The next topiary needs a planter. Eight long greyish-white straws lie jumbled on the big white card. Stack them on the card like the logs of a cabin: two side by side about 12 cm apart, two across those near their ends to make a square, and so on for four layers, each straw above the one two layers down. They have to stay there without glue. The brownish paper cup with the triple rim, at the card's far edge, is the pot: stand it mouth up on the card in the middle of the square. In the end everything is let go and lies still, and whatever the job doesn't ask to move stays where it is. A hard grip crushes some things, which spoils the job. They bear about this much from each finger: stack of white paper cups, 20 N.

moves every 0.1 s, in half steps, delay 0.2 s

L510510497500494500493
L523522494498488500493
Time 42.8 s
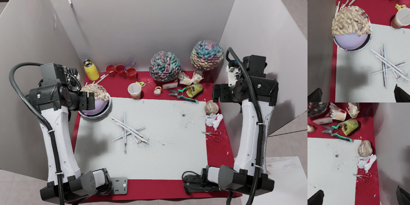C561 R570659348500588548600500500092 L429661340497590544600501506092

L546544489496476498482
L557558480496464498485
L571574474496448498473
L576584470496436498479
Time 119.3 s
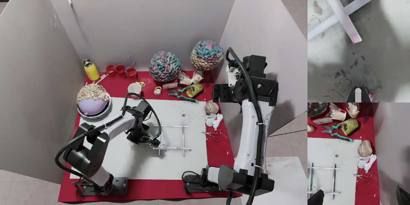C561 R570659348500588548600500500092 L485730324515598489446499416007

L505482507
L509466511
L512452517
L535432526506494497500
L555416530508486497500
L594426541508474497500
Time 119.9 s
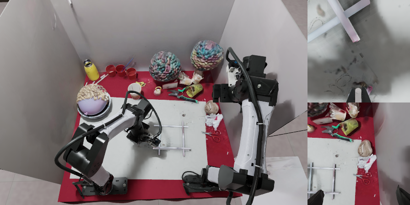C561 R570659348500588548600500500092 L486726323513598486446496416007

L620446546506464499500
L636476545502458502500
L636490545499454506500
L639494550500450504500
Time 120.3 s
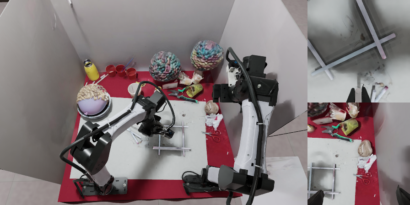C561 R570659348500588548600500500092 L502716329516598492453500412007

L641496554502450504500
L635506551502452504500
L629516551502454502500
L596530541502460502500
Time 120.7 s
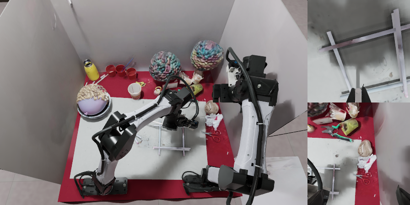C561 R570659348500588548600500500092 L527716337515599494471499404007

L569540532504466502500
L534538520502474502500
L517534512502482502500
L509522511504488500500
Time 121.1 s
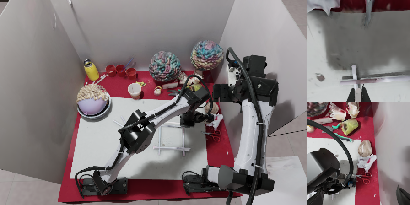C561 R570659348500588548600500500092 L542722342513599497489498401007

L505520509502494500500
L500524502
L496526500
L496526500
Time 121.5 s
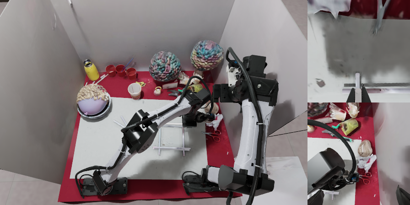C561 R570659348500588548600500500092 L544724343515599499495500400007

L496524500
L496520500
L496518500
L496516500
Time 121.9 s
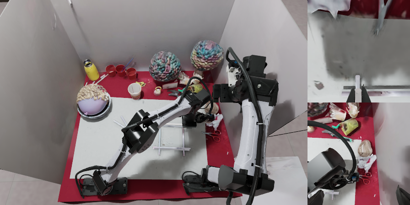C561 R570659348500588548600500500092 L544726343514599499495499400007

L496516500
L496516500
L496516500
L498514500
L498514500
L498514500
L498512500
L498512500
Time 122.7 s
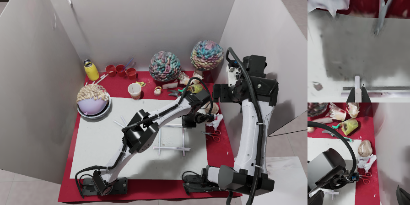C561 R570659348500588548600500500092 L544726343514599498495499400007

L498512500
L498512500
L498512500
L496512500
L496510500
L498506500
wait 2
L500506502
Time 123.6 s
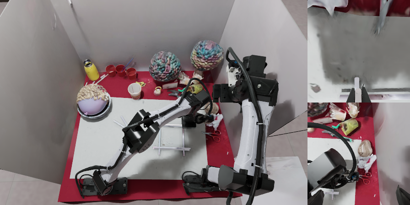C561 R570659348500588548600500500092 L544728343513599498495499400007

L500512500
L498514500
L498514498
L498508500500500500536
L500504500500500500536
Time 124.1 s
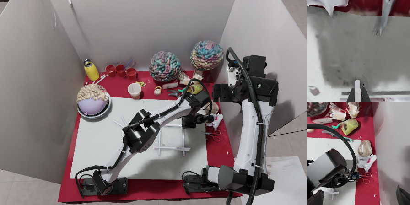C561 R570659348500588548600500500092 L544729343513599498495499400007

L498502500500500500518
hold
hold
hold
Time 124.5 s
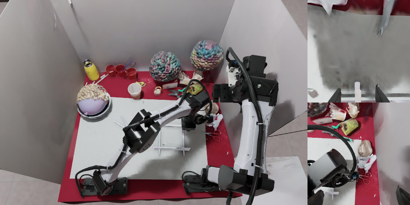C561 R570659348500588548600500500092 L544730343513599499495499400042

L502490500
L502486502
L506472505
L509458507
L511434511504486496500
L509420513507474495500
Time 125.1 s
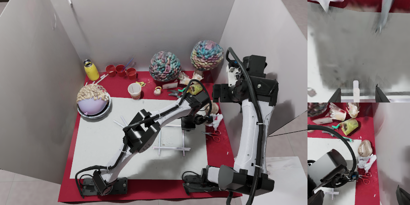C561 R570659348500588548600500500092 L543729342512599497495498400042

L483422508509452495500
L463422506513436493500
L438422499515422492500
L427420502517416490500
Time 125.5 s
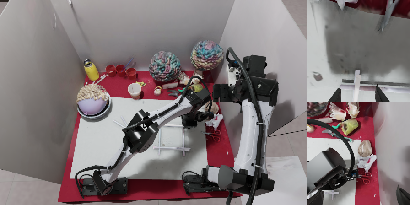C561 R570659348500588548600500500092 L541724343510600499509498400042

L419432503515412492494
L415448507515410492494
L410460510515410494494
L410462510515408494500
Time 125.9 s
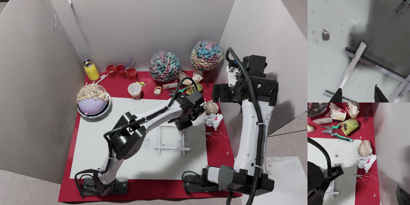C561 R570659348500588548600500500092 L531717340510599509546503411038

L412462510517408494500
L414462513517408492500
L414466513519408492494
L414468513519410492494
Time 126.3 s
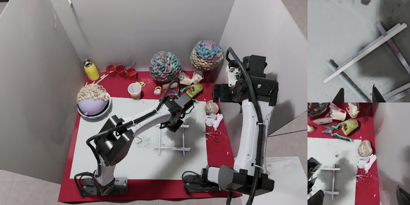C561 R570659348500588548600500500092 L517716339503599516579507439034

L412470510519410494495
L412470512519410494500
L412472510519408494500
L409472508519410494500
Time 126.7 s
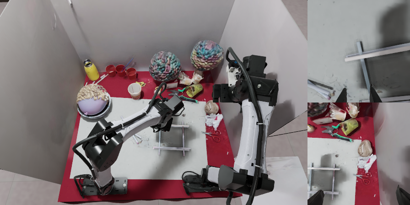C561 R570659348500588548600500500092 L504716338495598521597510478027

L407474504519410496500
L407474504519410496500
L407476502519410496500
L407478502519410496500
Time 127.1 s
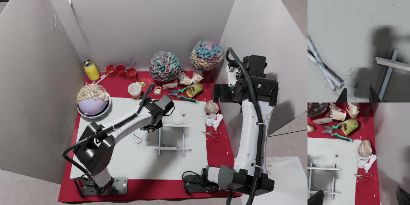C561 R570659348500588548600500500092 L491715338486596523597509522026

L411478500518414498500
L417478501518420498500
L432478500516434498500
L442478500514446500500
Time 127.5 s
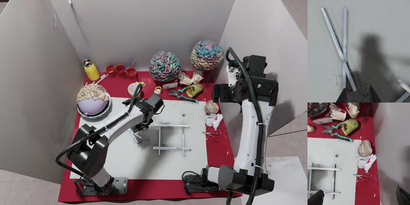C561 R570659348500588548600500500092 L478715338477595519578506562026

L456480499512462499500
L462480500510472501500
L470480501510482501500
L474480501508490501500
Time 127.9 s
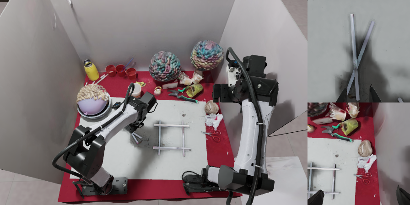C561 R570659348500588548600500500092 L471715338473595516560503580026

L478480500508494501500
L480480502506496503500
L482482502506496503500
L484482502506496503500
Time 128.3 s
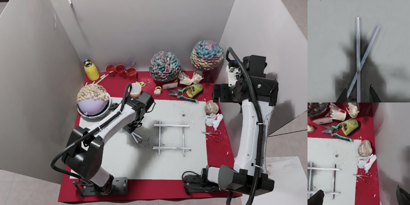C561 R570659348500588548600500500092 L469715337473595516556502583026

L484482502506498503500
L486482502506498501500
L486482502506498501500
L486482502506498503500
L486482500506498503500
L486482502506498501500
L486482502506498501500
L486482502506498503500
L486482500506498503500
L486482502506498501500
L488480503506498501500
L486480500506498501500
L488480503506498501500
L488482503506498501500
L488482503506498501500
L488482503506498501500
L486482500506498503500
L486482500506498503500
L488484503
L490488501
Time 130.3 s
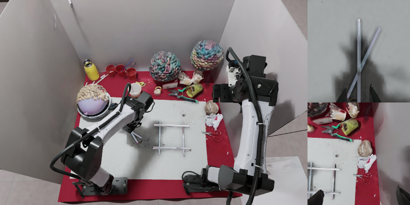C561 R570659348500588548600500500092 L468714337472595517556502583026

L490488501
L490488501
L490488501
L507492491500498498500
L522496482499498494500
L556506468494498485500
L584516453488500479500
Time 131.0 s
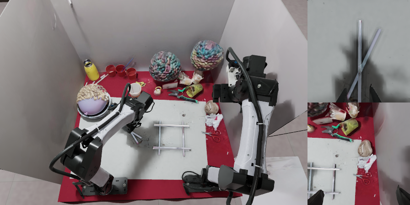C561 R570659348500588548600500500092 L468714337472595517555502583026

L580540455485498474500
L565564463483496474500
L535574474482496480500
L519568478481498486500
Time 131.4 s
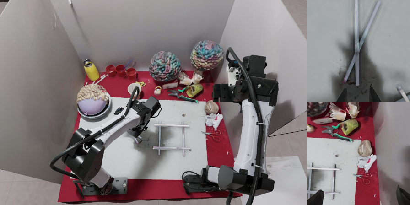C561 R570659348500588548600500500092 L478717332481597514556499583026

L510550485487500490500
L505538491491502493500
L503530494492502495500
L502524496494502497500
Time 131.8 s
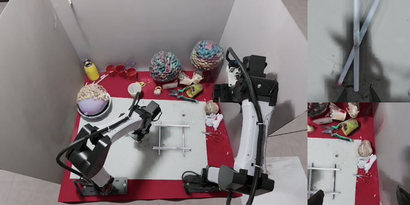C561 R570659348500588548600500500092 L481725330487599509555499584026

L502520496494502499500
L501518494494502499500
L502516496494502497500
L502514496494502497500
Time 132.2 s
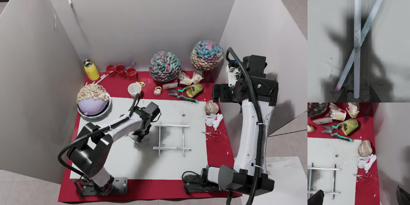C561 R570659348500588548600500500092 L481728330488599508554500584026

L502512496494502497500
L502512496494504499500
L502512496494504499500
L502510496
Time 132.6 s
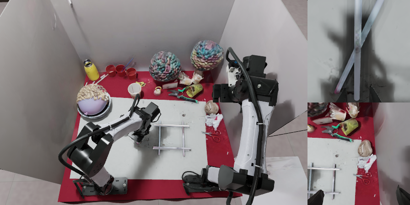C561 R570659348500588548600500500092 L481729330488599508554500584026

L502508496
L502508498
L502508498
L502508496
L504508496
L504508496
L502508498
L504508498
L504508496
L502508496
L504508498
L504508496
L504508496
L504508498
L504508498
L504508498
L504508496
L504508498
L504506498
